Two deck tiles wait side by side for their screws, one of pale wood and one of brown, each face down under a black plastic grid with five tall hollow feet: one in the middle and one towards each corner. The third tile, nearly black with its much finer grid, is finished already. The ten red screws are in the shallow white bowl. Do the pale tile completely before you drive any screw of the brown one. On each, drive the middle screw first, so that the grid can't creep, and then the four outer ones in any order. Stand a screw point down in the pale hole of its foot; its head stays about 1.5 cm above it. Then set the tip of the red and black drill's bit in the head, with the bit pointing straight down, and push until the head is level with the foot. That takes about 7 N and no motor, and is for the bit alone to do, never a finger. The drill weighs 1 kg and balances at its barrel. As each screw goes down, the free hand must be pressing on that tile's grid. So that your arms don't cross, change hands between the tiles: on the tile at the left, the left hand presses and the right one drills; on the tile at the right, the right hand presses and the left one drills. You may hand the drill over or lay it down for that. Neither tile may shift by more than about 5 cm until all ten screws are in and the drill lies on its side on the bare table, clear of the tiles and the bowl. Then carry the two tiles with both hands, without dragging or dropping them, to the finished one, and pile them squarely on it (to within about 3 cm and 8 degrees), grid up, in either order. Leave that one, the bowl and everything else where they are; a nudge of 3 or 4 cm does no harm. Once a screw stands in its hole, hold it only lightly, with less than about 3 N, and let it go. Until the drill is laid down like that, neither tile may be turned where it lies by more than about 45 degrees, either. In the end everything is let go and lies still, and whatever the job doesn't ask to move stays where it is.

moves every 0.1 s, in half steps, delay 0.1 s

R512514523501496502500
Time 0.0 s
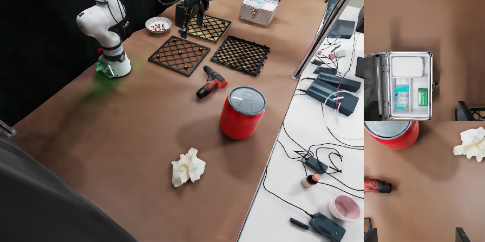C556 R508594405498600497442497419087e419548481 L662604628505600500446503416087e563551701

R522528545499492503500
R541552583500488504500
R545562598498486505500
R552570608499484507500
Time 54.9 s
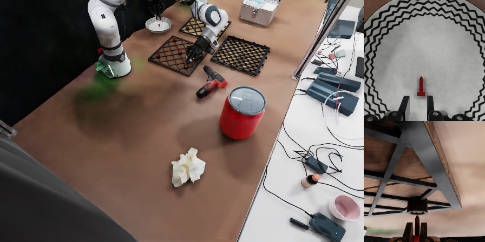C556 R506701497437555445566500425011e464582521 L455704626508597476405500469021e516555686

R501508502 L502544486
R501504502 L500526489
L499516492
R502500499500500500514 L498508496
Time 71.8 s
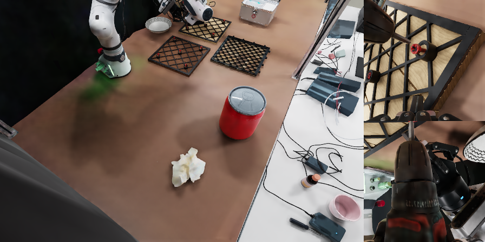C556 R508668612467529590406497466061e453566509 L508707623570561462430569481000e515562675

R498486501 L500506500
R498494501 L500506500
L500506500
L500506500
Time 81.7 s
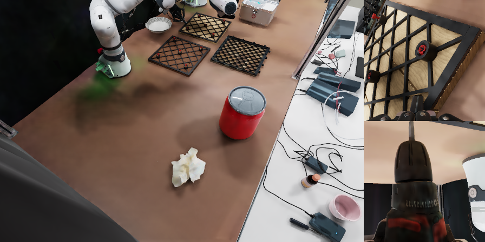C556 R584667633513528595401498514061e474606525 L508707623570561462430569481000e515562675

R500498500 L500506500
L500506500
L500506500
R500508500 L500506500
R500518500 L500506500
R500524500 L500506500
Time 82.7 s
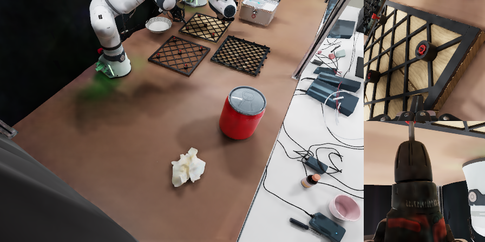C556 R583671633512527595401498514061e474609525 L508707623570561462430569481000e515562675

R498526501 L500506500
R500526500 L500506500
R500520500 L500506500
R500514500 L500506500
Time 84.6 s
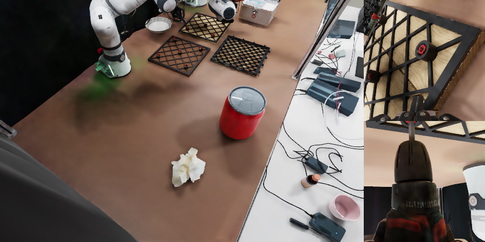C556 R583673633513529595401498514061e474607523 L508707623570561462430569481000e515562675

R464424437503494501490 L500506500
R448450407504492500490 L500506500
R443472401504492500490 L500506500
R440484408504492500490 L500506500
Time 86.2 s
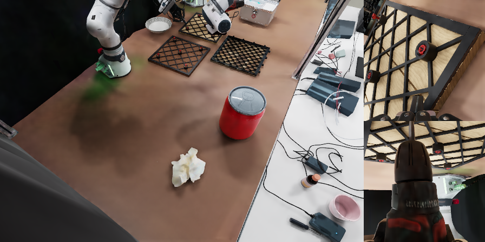C556 R557668587500529596400498501061e464576499 L508707623570561462430569481000e515562675

R498484501 L500506500
R500492500 L500506500
L500506500
L500506500
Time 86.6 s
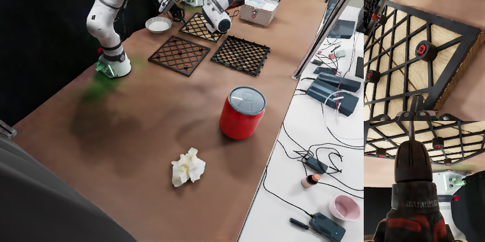C556 R557666587500528596400498501061e464576499 L508707623570561462430569481000e515562675

L500506500
L500506500
L500506500
L500506500
R501510502 L500506500
R501520502 L500506500
R501526502 L500506500
R503524501 L500506500
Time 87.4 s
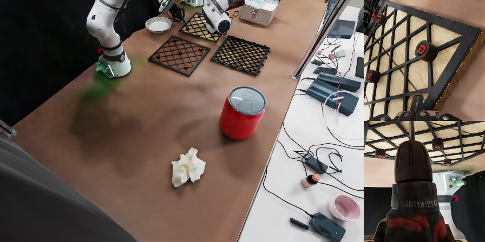C556 R557669587500528596400498500061e465577499 L508707623570561462430569481000e515562675

R503518501 L500506500
R500518500 L500506500
R500520500 L500506500
R497526499 L500506500
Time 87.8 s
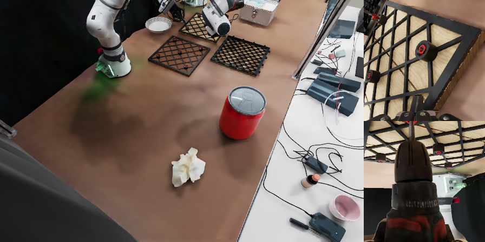C556 R557671587500527596400498501061e466578499 L508707623570561462430569481000e515562675

R499526498 L500506500
R500524500 L500506500
R500516500 L500506500
R500514500 L500506500
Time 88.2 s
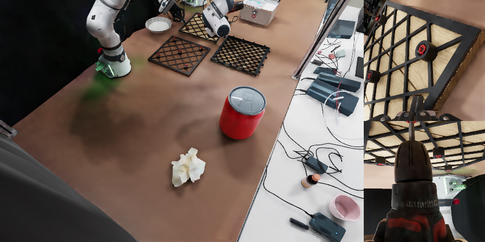C556 R557673587500527596400498501061e467579499 L508707623570561462430569481000e515562675

R500514500 L500506500
R500514500 L500506500
R500514500 L500506500
R500514500 L500506500
R500514500 L500506500
R497508499 L500506500
R498504496 L500506500
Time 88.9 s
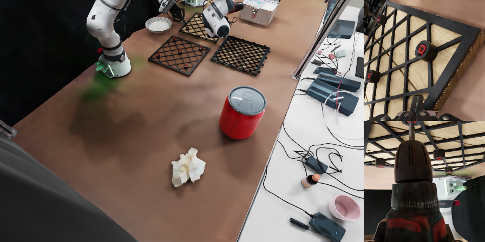C556 R557674587500527596400498501061e467579499 L508707623570561462430569481000e515562675

R498504496 L500506500
R497504499 L500506500
R497504499 L500506500
R497504499 L500506500
R497504499 L500506500
R497504499 L500506500
R499504498 L500506500
R500504500 L500506500
R500504500 L500506500
R500480496492500501490 L500506500
R501454493485500500490 L500506500
R511448465463500501490 L500506500
R524450439448500501490 L501506502
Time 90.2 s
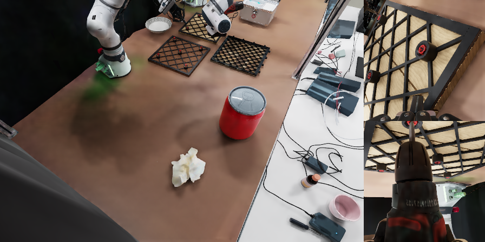C556 R558671584500541591400498501061e463575501 L508707623570561462430569481000e515562675

R531484421439500501490 L501506502
R531512421442500502490 L501506502
R530534419440500502490 L501506502
R535530415440500502490 L501506502
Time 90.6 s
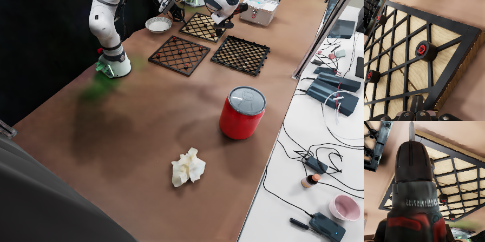C556 R563675565499577564400498501061e457569506 L508707623570561462430569481000e515562675

R536520418439502501490 L501506502
R536522418439502501490 L501506502
R533530416439500501490 L501506502
R535530415439500501490 L501506502
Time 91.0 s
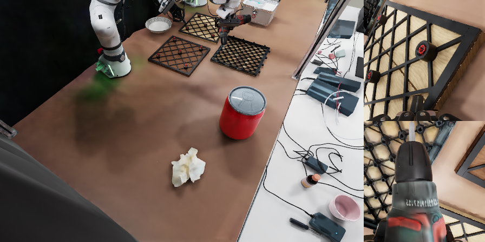C556 R569682547499597524400498502061e459574514 L508707623570561462430569481000e515562675

R537536416439502501490 L501506502
R539544419439502501490 L501506502
R536562447452502499490 L501506502
R533572466465502500490 L501506502
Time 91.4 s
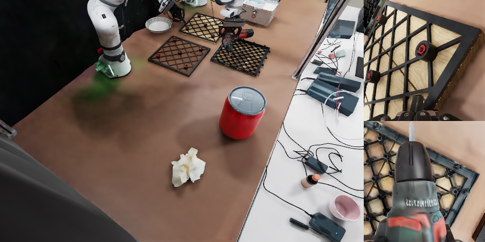C556 R576694531498598482400499503061e464584522 L508707623570561462430569481000e515562675

R522550490484500498490 L501506502
R516524497493500499490 L501506502
R508498503 L501506502
R503496501 L501506502
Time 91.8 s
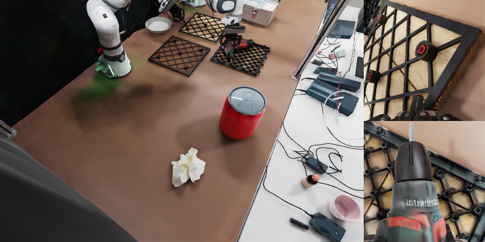C556 R578704529499597474400500503061e468594526 L508707623570561462430569481000e515562675

R503502501 L501506502
R503504501 L501506502
R505500502 L501506502
R503502503 L501506502
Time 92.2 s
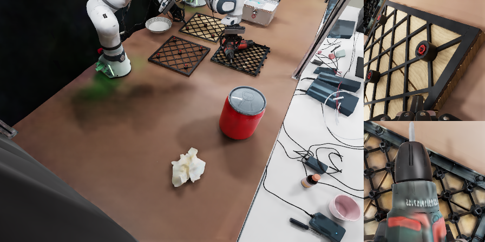C556 R578705529499596474400499503061e469595527 L508707623570561462430569481000e515562675

R503502503 L501506502
R503500503 L501506502
R503500503 L501506502
R503502503 L501506502
R503502503 L501506502
L501506502
L501506502
L501506502
R501500502500500500526 L502476499502500504500
R501500502500500500526 L502448499503500507500
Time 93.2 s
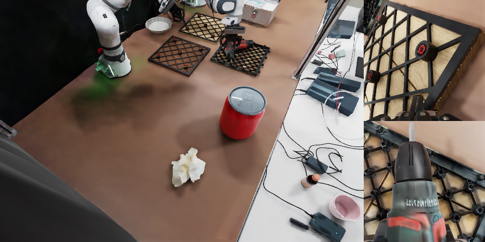C556 R579705529499596474400500503061e469595527 L508707623569562462429568482000e517559679

R500500500500500500526 L530412469505502515500
R497500499501500502520 L553400442505504522500
R492474497503498501460 L584434413509504525540
R488446499504496500460 L590468401509504526540
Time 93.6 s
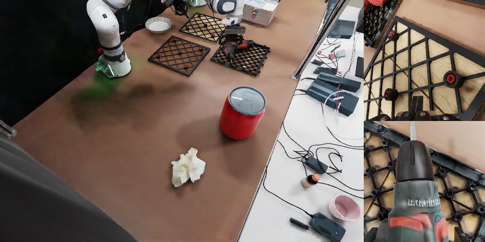C556 R579704530499597474400500503087e467592526 L517689611559572463420558485002e526551691

R469404494511492500460 L587486396509504525540
R451386489516486502460 L586478392507506525540
R417404475529476502460 L584470393506506524540
R395432465539468505460 L583476396507506525540
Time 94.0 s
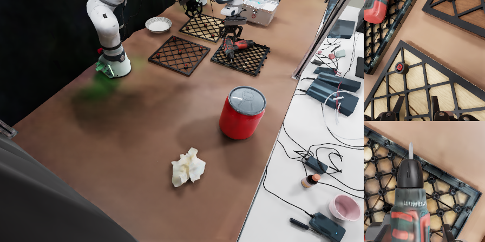C556 R571683528500599486400499492052e458576519 L536685589544583465410543490041e536550691

R378464456546464506460 L582480394509504525540
R378468457547464508460 L581478392509504525536
R380468466549462507466 L579474393509506525526
R379468464547462508476 L579474393507506525517
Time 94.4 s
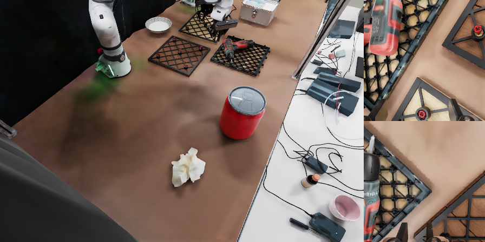C556 R546675519494598519406501466014e442557504 L554680567528591468404527495080e545554682

R379466464547462508485 L579474393508506527507
R378466462547462508495 L577476392509506526500
R384466466547464508500 L571484394509506526500
R386468465544466507500 L568494396508506527500
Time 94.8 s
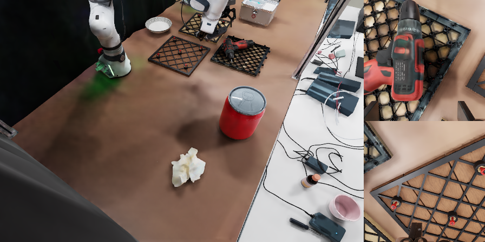C556 R522668511480586547418512443000e432551494 L572676545510595472401510498087e556563671

R420476476531476506500 L538520433504504520500
R447484484519484505500 L512532468504504514500
R479494498507492501500 L485518496
R491498500 L492496497
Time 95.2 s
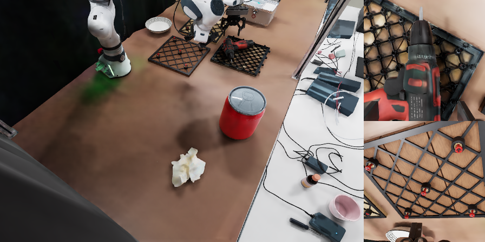C556 R510664507471577557426520436000e429550491 L577682536500597475400500501087e564572663

R500502500 L500488500
L497494503
L496494502
L496494502
L496496502
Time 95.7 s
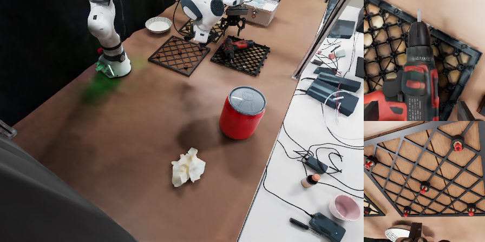C556 R510664507471577557426520436000e429550491 L577681536499597475400500501087e564572663

hold
hold
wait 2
R494514492505494487500 L500512496
R488526483509488476500 L501528493
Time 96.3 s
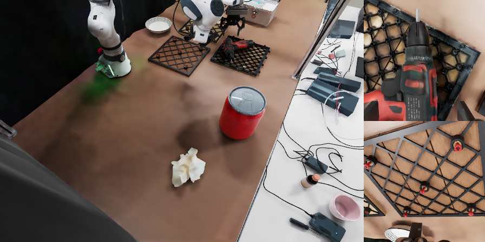C556 R510665507472577557428522434000e428550491 L577681536499597475400499501087e564573662

R478550470516480458500 L502552484
R475560463520472445500 L504566479
R471570460520472441500 L502570475
R470568463521472443500 L503566477
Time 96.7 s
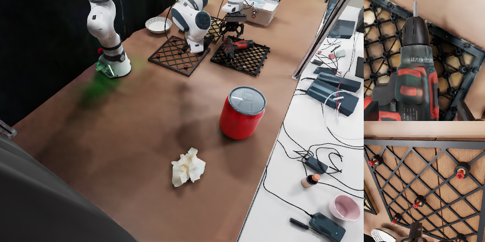C556 R504677499488577563455552428000e426550488 L576694534498597475400499501087e566579658

R478566464521472443500 L504558479
R479570461521470443500 L505552481
R480586465520472447500 L502534486
R483596471521474449500 L501522488
